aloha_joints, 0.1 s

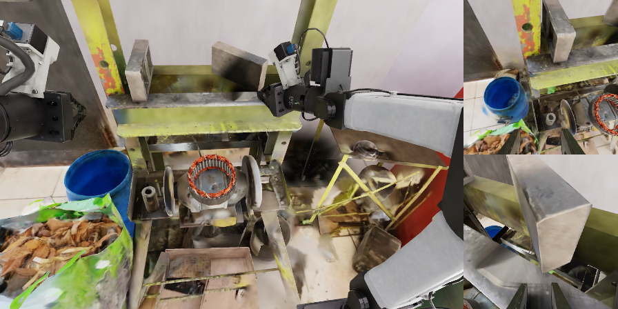R joints 5 93 61 4 -23 -9, 469 -141 1002, 77 47 -43, 50 -86 -4, 24. L joints 6 59 63 -41 15 11, 317 240 1087, 80 -18 -57, -22 -98 1, 38. Camera -45 36 1374, 65 -14 -75, -13 -99 7
[0.110, 1.035, 1.104, -0.710, 0.270, 0.185, 0.41, 0.093, 1.626, 1.073, 0.066, -0.405, -0.161, 0.26]

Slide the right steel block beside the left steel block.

[0.110, 1.035, 1.104, -0.710, 0.270, 0.185, 0.41, 0.085, 1.573, 1.234, -0.128, -0.419, -0.179, 0.61]
